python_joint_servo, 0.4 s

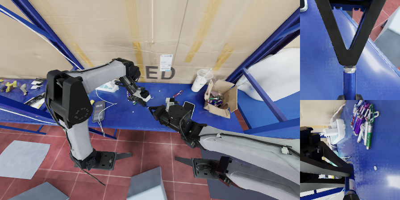R joints 51 87 32 35 0 86, 261 21 121, 59 73 -36, -17 -32 -93, 3. L joints -23 123 103 -85 43 110, 290 65 113, -44 -53 -72, -79 61 3, 12. Camera 56 1 550, 52 6 -85, 6 -100 -3
right.servo_j([0.895, 1.519, 0.553, 0.614, 0.004, 1.494])
right.gripper.move(0.003)
left.servo_j([-0.403, 2.146, 1.805, -1.481, 0.743, 1.917])
left.gripper.move(0.012)

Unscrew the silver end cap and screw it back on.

right.servo_j([0.891, 1.518, 0.544, 0.624, -0.008, 1.570])
right.gripper.move(0.000)
left.servo_j([-0.403, 2.146, 1.805, -1.482, 0.743, 1.917])
left.gripper.move(0.000)
